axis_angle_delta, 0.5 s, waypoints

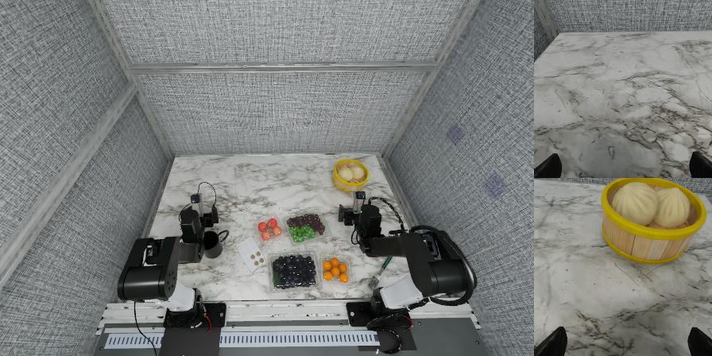R 381 -296 67, 90 -5 -44, -2 -100 8, 91. L 374 332 81, 93 10 -36, 10 -99 -3, 91. Camera -104 60 870, 63 0 -78, -1 -100 -1

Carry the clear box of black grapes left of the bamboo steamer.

right position: -3.2 1.6 1.7; rotation: 0.50 0.83 0.24 11.9
left position: -2.6 -1.7 2.4; rotation: -0.58 0.81 -0.08 11.0
